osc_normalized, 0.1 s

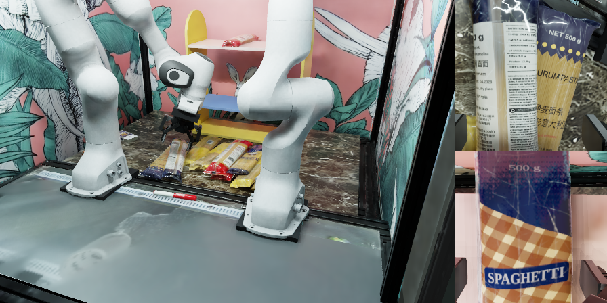R 621 -185 437, 17 10 -98, -2 -99 -10, 85. L 137 104 102, -12 32 -94, -32 88 34, 85. Camera -897 -459 598, 86 30 -41, 33 -94 0

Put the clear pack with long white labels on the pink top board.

[-0.009, 0.000, 0.029, 0.000, 0.000, 0.000, -1.00, 0.001, 0.001, -0.045, 0.011, -0.001, 0.000, -1.00]
